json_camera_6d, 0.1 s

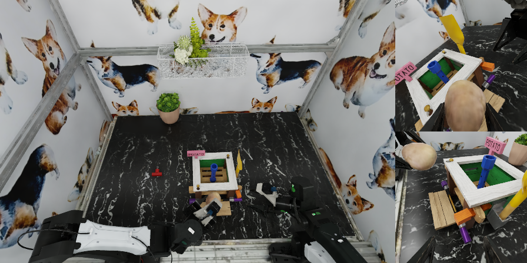R 207 256 783, -86 -1 51, 34 -75 56, 61. L 46 256 727, 57 -41 71, 69 71 -15, 48. Camera 891, -1 -64 -76
{"right": {"position": [0.207, 0.256, 0.783], "rotation": [-0.381, -0.656, -0.652, 0.337, -0.755, 0.563], "gripper": 0.061}, "left": {"position": [0.046, 0.256, 0.727], "rotation": [0.437, -0.577, -0.690, 0.692, 0.706, -0.151], "gripper": 0.048}}

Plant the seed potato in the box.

{"right": {"position": [0.209, 0.271, 0.788], "rotation": [-0.400, -0.686, -0.608, 0.320, -0.726, 0.609], "gripper": 0.061}, "left": {"position": [0.039, 0.265, 0.743], "rotation": [0.270, -0.695, -0.666, 0.855, 0.491, -0.166], "gripper": 0.004}}
